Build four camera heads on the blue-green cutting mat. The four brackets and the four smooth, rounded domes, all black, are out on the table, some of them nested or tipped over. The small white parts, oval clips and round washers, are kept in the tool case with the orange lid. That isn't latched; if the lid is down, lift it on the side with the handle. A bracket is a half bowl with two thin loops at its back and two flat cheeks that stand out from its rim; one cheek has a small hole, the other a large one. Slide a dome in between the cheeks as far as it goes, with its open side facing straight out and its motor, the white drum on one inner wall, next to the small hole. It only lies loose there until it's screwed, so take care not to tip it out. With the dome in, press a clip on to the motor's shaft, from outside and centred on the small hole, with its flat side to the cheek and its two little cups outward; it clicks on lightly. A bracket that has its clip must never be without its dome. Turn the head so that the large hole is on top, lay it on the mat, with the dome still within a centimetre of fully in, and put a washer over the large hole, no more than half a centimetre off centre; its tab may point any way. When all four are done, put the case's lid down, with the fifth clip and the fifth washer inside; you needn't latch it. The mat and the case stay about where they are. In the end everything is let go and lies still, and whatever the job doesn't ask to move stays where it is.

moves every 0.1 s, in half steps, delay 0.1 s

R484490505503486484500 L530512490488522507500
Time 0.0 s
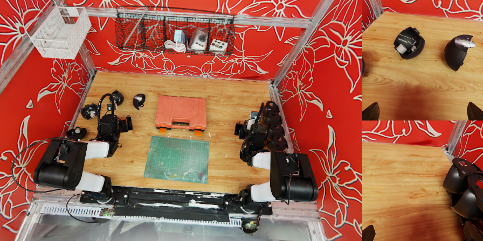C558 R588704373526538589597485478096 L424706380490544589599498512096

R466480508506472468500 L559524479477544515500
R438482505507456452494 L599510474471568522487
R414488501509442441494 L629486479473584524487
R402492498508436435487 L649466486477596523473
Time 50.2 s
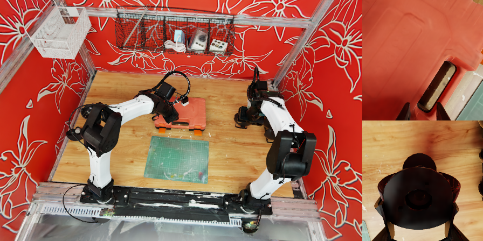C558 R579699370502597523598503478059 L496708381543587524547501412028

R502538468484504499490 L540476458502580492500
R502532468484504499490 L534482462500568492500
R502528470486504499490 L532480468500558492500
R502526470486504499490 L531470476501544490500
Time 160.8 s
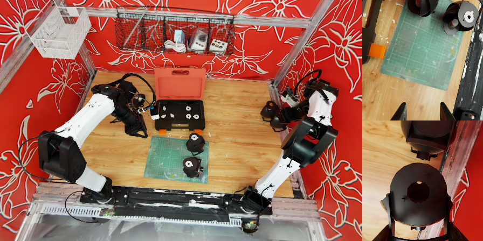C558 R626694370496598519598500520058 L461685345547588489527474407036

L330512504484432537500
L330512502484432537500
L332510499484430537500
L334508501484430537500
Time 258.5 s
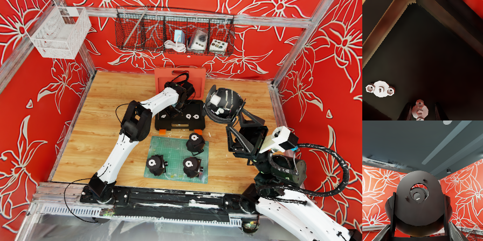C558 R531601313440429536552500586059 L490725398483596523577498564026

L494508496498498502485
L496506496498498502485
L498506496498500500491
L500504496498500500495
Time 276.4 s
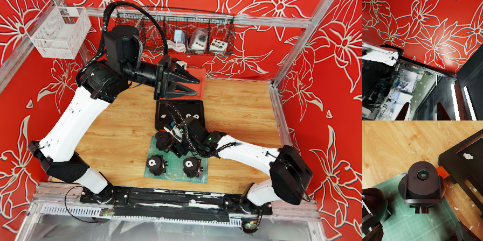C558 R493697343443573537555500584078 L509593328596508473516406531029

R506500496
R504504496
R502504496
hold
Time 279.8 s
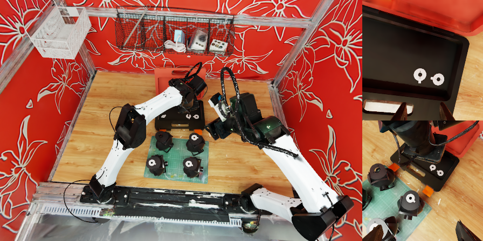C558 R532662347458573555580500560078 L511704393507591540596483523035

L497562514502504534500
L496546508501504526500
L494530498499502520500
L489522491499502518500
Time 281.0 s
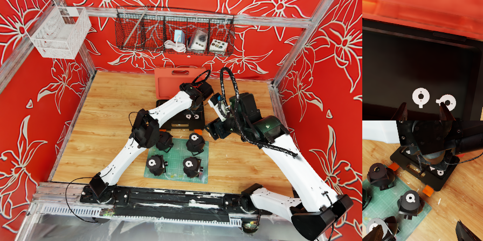C558 R531663347458573554580501560078 L513714397494591542598498519035

L494504500
hold
L498496502
hold
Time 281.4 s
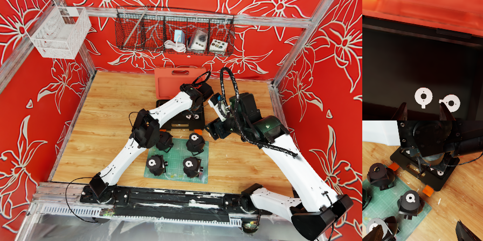C558 R531663347458573554580501560078 L512715397492591541598500519035

L500496502
L502490504
L502490504
L502490504
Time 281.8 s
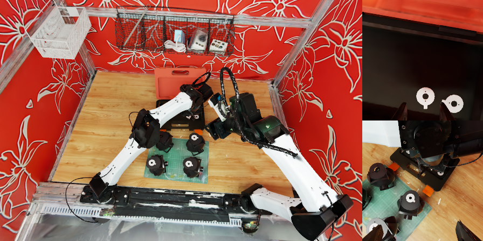C558 R531663347458573554580501560078 L512716396491591541598501519035

L502490502
L504486502
L504486502
L502486502
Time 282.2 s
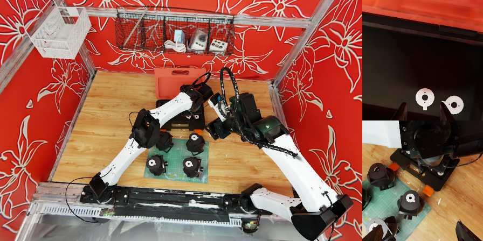C558 R531663347458573554580501560078 L512717397491591541598501519035

L502486502
L506492504504500496500
L510502507504500494500
L510524505
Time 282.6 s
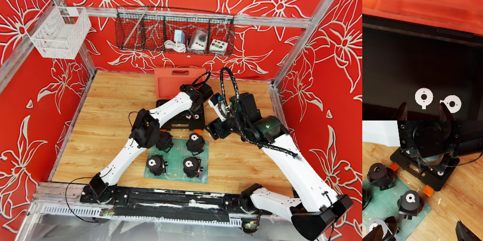C558 R531663347458573554580501560078 L512716397492591542598499519035

L506544502500500500500
L504552498
L504546500
L502544500
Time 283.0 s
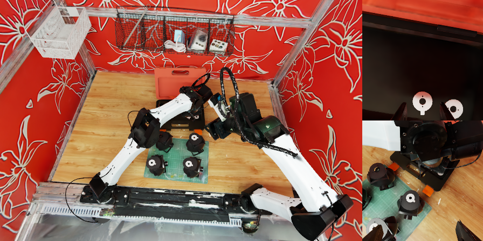C558 R531663347458573554580501560078 L513719397493590542598499519035

L502542500
L502534498498500502500
L504524500
L502522500
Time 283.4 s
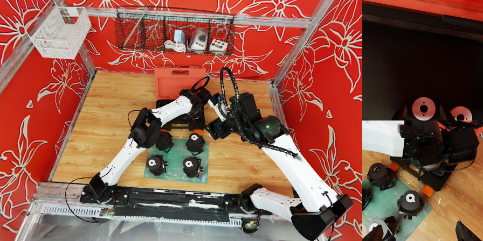C558 R531663347458573554580501560078 L512724397493591542598499519035

L502522500
L502522498
L500522496
L500522496
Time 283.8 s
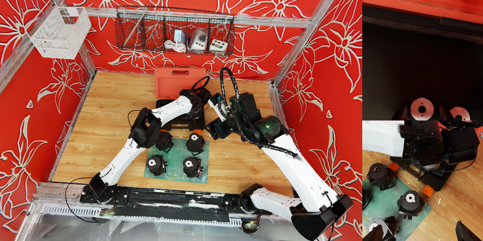C558 R531663347458573554580501560078 L513723397493590542598498519035

L500522496
L498522496
L498522496
L498520496496500502486
L498520494496500504486
L496518494496500504492
L496514494
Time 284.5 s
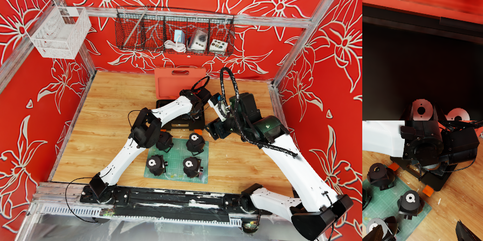C558 R531663347458573554580501560078 L513724397493590543598498519022

L494504494
L492500492494500504500
L489488491494500504500
L489474491494500504500
L489454491496498502500
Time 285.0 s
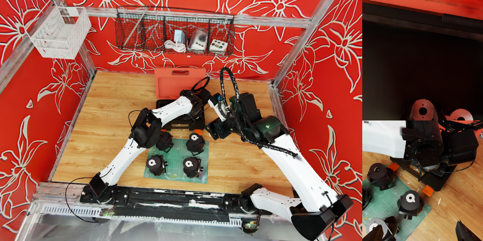C558 R531663347458573554580501560078 L512724397492591542598500519022

L494436494498496500500
L491424488500486496500
L487418483500478492500
L465426450496466494500
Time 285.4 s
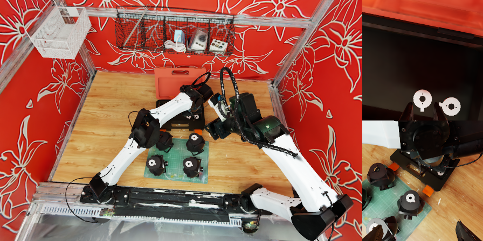C558 R531663347458573554580501560078 L512716397492590542597498522022

L450420425494458494500
L434404402494452492500
L428382396499450490500
L418386392503446490500
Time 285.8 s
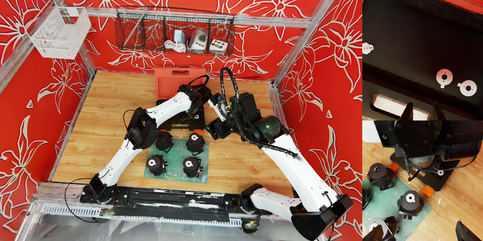C558 R531663347458573554580501560078 L505710386484593534592501540022

L408402391504444492500
L398426388502446496500
L394438388502450498500
L402452401504458498500
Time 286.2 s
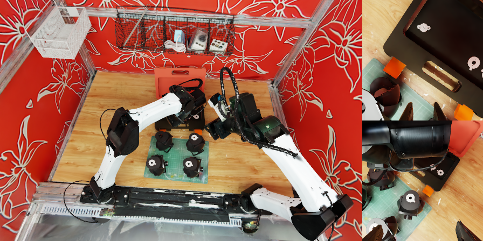C558 R531662347458573554580501560078 L492698368479593530579499561022

L413460415506466498500
L439482441504478500500
L458500462502486500500
L475508481502492502500
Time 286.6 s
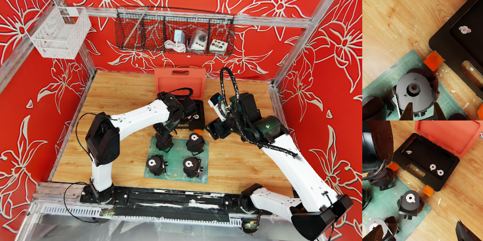C558 R531662347458573555580501560078 L480696356474593526569499572022

L483508491
L492496496
L494488496
L494484496
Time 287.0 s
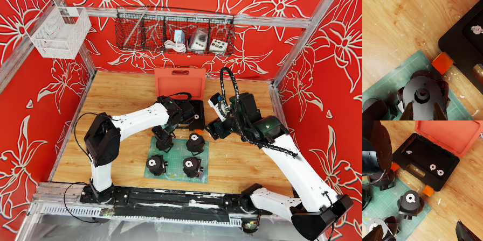C558 R531662347458573555580501560078 L478700354472593525568500574022

L492482496
L492480496
L490480495
L490480495
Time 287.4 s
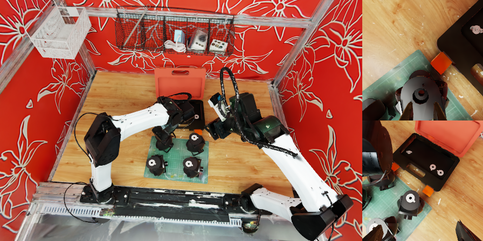C558 R531662347458573555580501560078 L478700354473593526567499574022

L490482495
L494486496
L494494496
L494500496
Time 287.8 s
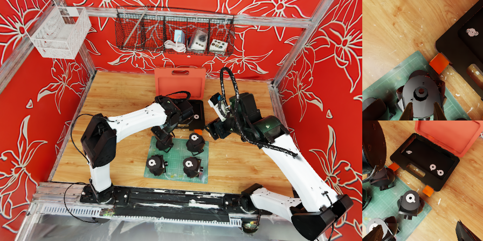C558 R531662347458573555580501560078 L478697354474593528567497574022

L496500496
hold
hold
hold
